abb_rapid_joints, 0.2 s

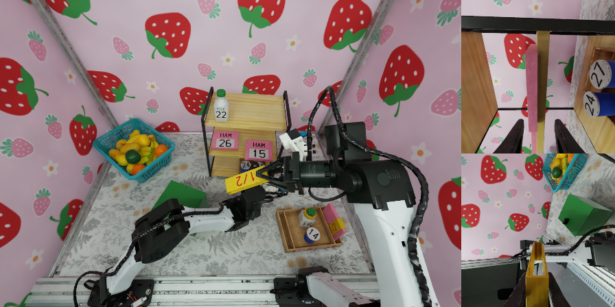R joints 6 68 94 -76 -61 31, 198 -135 405, 23 90 -36, 14 -40 -91, 17. L joints -64 132 87 42 -56 88, 383 -155 177, 99 -14 -3, -3 0 -100, 32. Camera -52 -59 791, 63 0 -77, -1 -100 0
T_ROB_R: MoveAbsJ [6.1,67.6,93.8,-75.8,-60.9,31.4], vmax, fine, tool0;
T_ROB_R: g_MoveTo 17.1;
T_ROB_L: MoveAbsJ [-63.9,131.9,87.4,41.9,-55.8,87.9], vmax, fine, tool0;
T_ROB_L: g_MoveTo 31.7;

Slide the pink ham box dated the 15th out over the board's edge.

T_ROB_R: g_MoveTo 0.0;
T_ROB_L: MoveAbsJ [-63.9,131.4,87.3,41.9,-55.7,87.8], vmax, fine, tool0;
T_ROB_L: g_MoveTo 31.0;
